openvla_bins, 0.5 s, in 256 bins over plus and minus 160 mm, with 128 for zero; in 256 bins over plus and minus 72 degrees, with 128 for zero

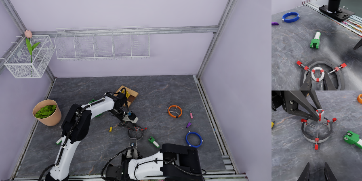R -11 319 826, 8 -28 96, 100 7 -7, 25. L 0 219 892, 73 68 7, -57 66 -49, 20. Camera 888, -1 -63 -78

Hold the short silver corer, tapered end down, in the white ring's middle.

129 128 128 128 128 128 66 128 128 128 128 128 128 0
